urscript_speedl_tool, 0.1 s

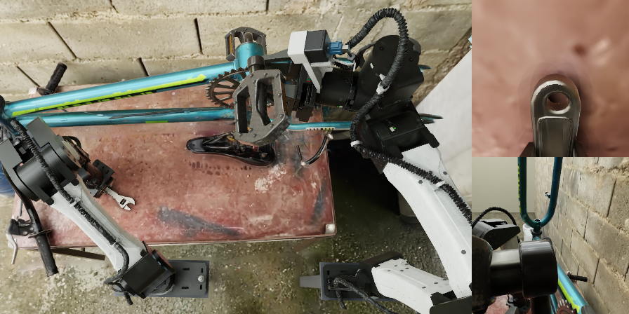R 25 498 295, -98 1 19, 19 -6 98, 40. L -401 1076 263, 4 100 -3, 56 0 83, 22. Camera 1090, -1 95 31, 100 1 0

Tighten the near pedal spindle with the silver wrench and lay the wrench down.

speedl(in_tool([0.000, 0.000, 0.000, 0.00, 0.00, 0.00]), a=5) # right
rq_move(159) # right
speedl(in_tool([0.000, 0.000, 0.000, 0.00, 0.00, 0.00]), a=5) # left
rq_move(254) # left
